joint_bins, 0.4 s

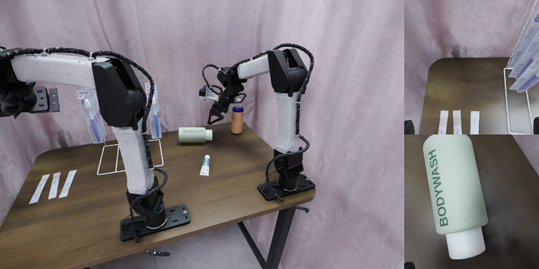R joints 10 102 80 -46 -25 -46, 389 -92 121, 25 47 -84, 87 -49 -2, 94. L joints 63 91 96 -60 47 48, 279 507 300, 83 1 -56, 0 -100 -2, 94. Camera -458 237 559, 82 -27 -50, -32 -95 0

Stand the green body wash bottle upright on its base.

131 137 130 131 126 123 255 128 128 128 128 128 128 255
